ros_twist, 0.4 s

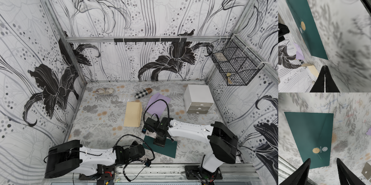R 178 -70 64, 18 -6 -98, 93 -32 19, 65. L 138 63 29, 54 -38 -75, -55 52 -65, 0. Camera -131 52 892, 64 1 -77, 0 -100 -2

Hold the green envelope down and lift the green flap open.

right_twist: {linear: {x: 0.000, y: -0.001, z: -0.001}, angular: {x: 0.01, y: 0.01, z: 0.01}}
right_gripper: {position: 0.065}
left_twist: {linear: {x: 0.001, y: 0.001, z: -0.002}, angular: {x: 0.02, y: 0.01, z: 0.01}}
left_gripper: {position: 0.000}
